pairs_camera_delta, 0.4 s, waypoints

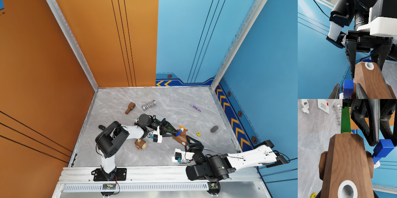R 218 238 696, -28 -51 81, 5 -86 -51, 52. L 146 193 681, 87 30 -40, -11 89 44, 24. Camera 892, -2 -63 -78

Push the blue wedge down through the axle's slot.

R: position x=+0 y=+0 z=+0 rotation rx=+0.0 ry=+0.1 rz=+0.0 grip=-41 | L: position x=-10 y=+5 z=-12 rotation rx=+0.5 ry=+0.3 rz=+0.4 grip=+1
